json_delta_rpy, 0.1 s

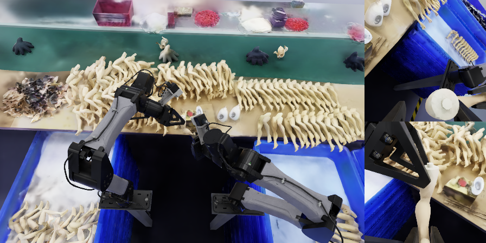R 177 -35 250, 68 52 -51, 57 -82 -7, 15. L 247 19 244, -2 -83 -55, -70 -39 60, 50. Camera -192 -5 951, 52 1 -85, 4 -100 1

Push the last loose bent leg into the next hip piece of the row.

{"right": {"position": {"x": 0.0, "y": 0.6, "z": -0.6}, "rotation": {"roll": 2.1, "pitch": 1.7, "yaw": -1.7}, "grip": 0.00}, "left": {"position": {"x": 2.4, "y": -1.5, "z": 1.4}, "rotation": {"roll": -0.3, "pitch": 0.0, "yaw": -0.6}}}
